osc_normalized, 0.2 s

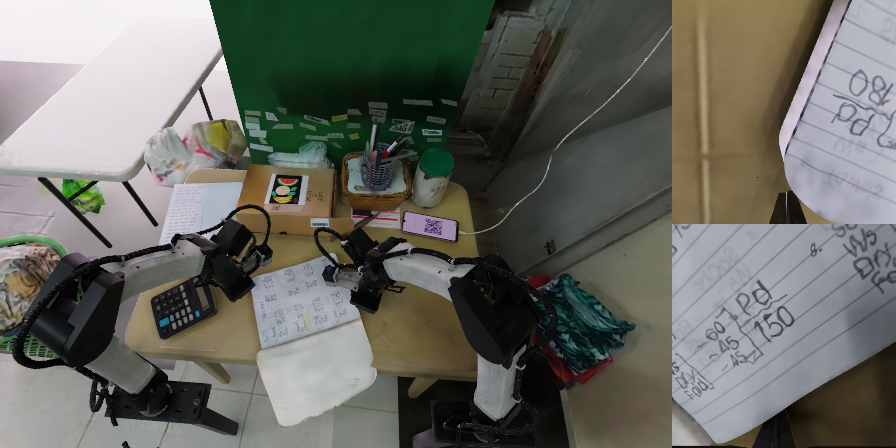R 253 -84 14, -3 18 -98, 96 -26 -8, 0. L 268 220 21, 14 -10 -99, -70 -71 -3, 0. Camera -98 -39 877, 56 3 -83, 7 -100 1

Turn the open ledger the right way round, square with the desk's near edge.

[0.001, 0.003, 0.000, 0.002, -0.002, -0.003, 1.00, 0.000, 0.000, 0.000, 0.007, 0.011, -0.004, 1.00]
